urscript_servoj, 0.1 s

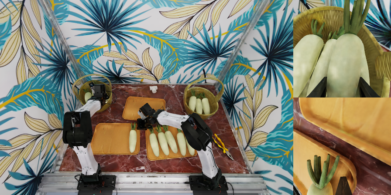R joints 44 124 85 -24 -21 37, 315 90 21, 4 55 -83, 22 -82 -53, 0. L joints 2 111 75 -5 -19 -27, 525 375 106, 70 34 -63, 54 -83 15, 49. Camera -100 37 889, 62 0 -79, 0 -100 1
servoj([0.7738, 2.1574, 1.4861, -0.4255, -0.3606, 0.6465]) # right
rq_move(255) # right
servoj([0.0359, 1.9443, 1.3129, -0.0825, -0.3243, -0.4714]) # left
rq_move(120) # left

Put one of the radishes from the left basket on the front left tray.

servoj([0.7743, 2.1943, 1.4642, -0.4534, -0.3381, 0.6462]) # right
servoj([0.0365, 1.9441, 1.3072, -0.0646, -0.3150, -0.4548]) # left
rq_move(179) # left
